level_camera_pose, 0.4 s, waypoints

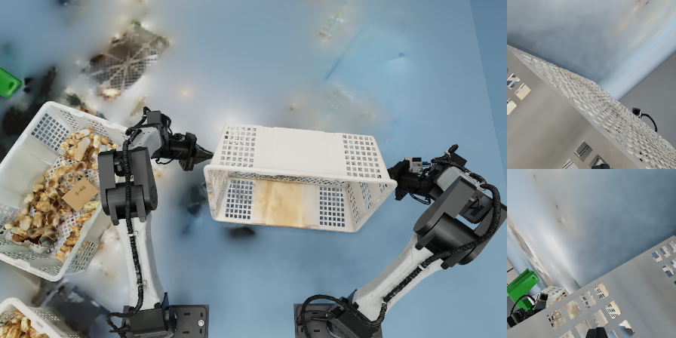R 374 892 330, -62 63 47, 26 73 -63, 0. L -119 913 398, 86 51 9, 30 -63 71, 0. Camera 1059, 1 93 36, 100 -1 0
R593723333438563547526573437000 L470728349586551509530437571000

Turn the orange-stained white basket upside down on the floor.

R595731330436564541519566427000 L469731346587549496525462589000
